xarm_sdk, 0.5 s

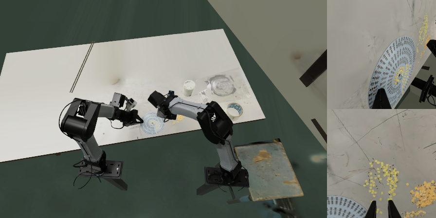R 317 -9 30, 36 -7 -93, -17 -99 1, 18. L 269 139 14, 11 -71 -69, 4 -69 72, 0. Camera -182 4 1000, 48 1 -88, 6 -100 2
right.set_servo_cartesian([316.5, -8.5, 30.3, 179.4, -21.2, -9.4])
right.set_gripper_position(157)
left.set_servo_cartesian([268.7, 138.6, 13.7, 133.8, -2.6, 6.3])
left.set_gripper_position(0)

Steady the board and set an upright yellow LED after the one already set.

right.set_servo_cartesian([319.0, -5.6, 20.4, 180.2, -21.7, -9.7])
right.set_gripper_position(63)
left.set_gripper_position(2)
